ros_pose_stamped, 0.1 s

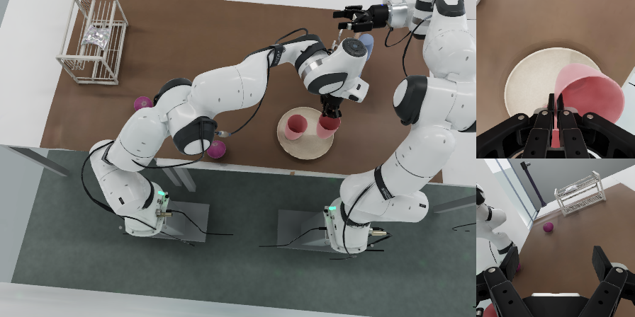R 589 -254 309, -13 99 -9, 90 8 -42, 83. L 320 -262 143, -7 -4 -100, -93 -37 8, 6. Camera -217 21 1193, 31 2 -95, 8 -100 1
right_pose: {position: {x: 0.5893, y: -0.2544, z: 0.3087}, orientation: {x: -0.596, y: -0.436, z: -0.326, w: 0.590}}
right_gripper: {position: 0.0825}
left_pose: {position: {x: 0.3204, y: -0.2620, z: 0.1426}, orientation: {x: 0.826, y: -0.562, z: -0.020, w: 0.036}}
left_gripper: {position: 0.0055}

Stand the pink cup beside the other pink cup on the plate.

right_pose: {position: {x: 0.5881, y: -0.2534, z: 0.3075}, orientation: {x: -0.597, y: -0.434, z: -0.327, w: 0.590}}
right_gripper: {position: 0.0826}
left_pose: {position: {x: 0.3274, y: -0.2544, z: 0.1113}, orientation: {x: 0.818, y: -0.575, z: -0.016, w: 0.014}}
left_gripper: {position: 0.0000}
